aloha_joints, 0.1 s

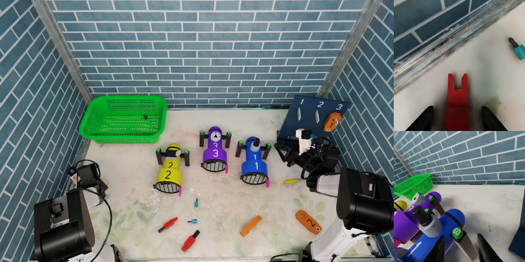R joints -17 102 38 49 -53 6, 426 -292 131, 78 60 -16, 53 -78 -32, 40. L joints 22 90 31 6 -18 -24, 292 477 15, 41 50 -76, 78 -63 1, 56. Camera -106 45 886, 63 0 -78, -1 -100 0
[0.389, 1.568, 0.539, 0.097, -0.320, -0.415, 0.59, -0.297, 1.786, 0.659, 0.861, -0.931, 0.110, 0.42]

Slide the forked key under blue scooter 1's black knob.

[0.389, 1.568, 0.539, 0.097, -0.320, -0.415, 0.59, -0.264, 1.883, 0.683, 1.096, -1.117, 0.039, 0.42]
